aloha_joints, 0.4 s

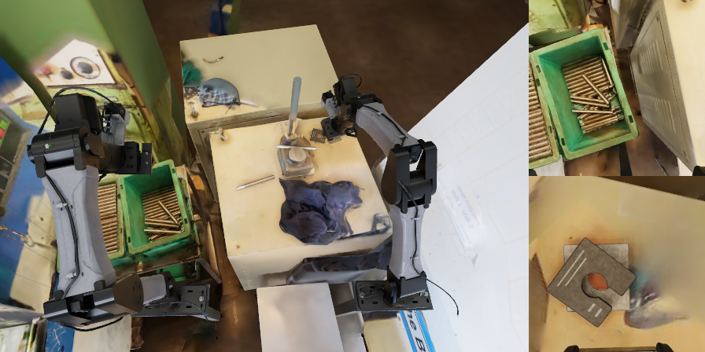R joints 13 131 112 -50 -1 -8, 517 -190 65, 34 11 -93, 34 -94 1, 45. L joints 12 78 100 -85 7 11, 276 353 303, 45 -1 -89, -1 -100 1, 92. Camera -89 45 908, 46 0 -89, -2 -100 -1
[0.217, 1.354, 1.739, -1.487, 0.127, 0.195, 1.00, 0.219, 2.282, 1.956, -0.873, -0.025, -0.135, 0.49]

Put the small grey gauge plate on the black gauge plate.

[0.217, 1.354, 1.739, -1.487, 0.127, 0.195, 1.00, 0.237, 2.377, 2.094, -0.931, -0.060, -0.187, 0.00]
